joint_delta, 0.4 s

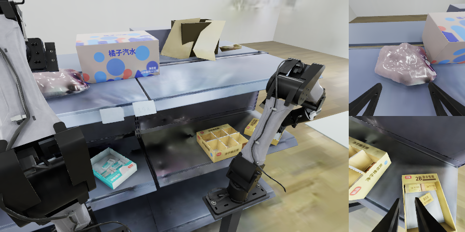R joints -74 116 80 -59 -47 -105, 222 -535 82, 70 25 -67, 43 -90 11, 31. L joints 17 65 102 -69 16 11, 271 268 433, 85 0 -52, -2 -100 -2, 92. Camera -312 118 583, 79 -32 -52, -37 -93 0

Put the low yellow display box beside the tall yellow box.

R495581571395490418501
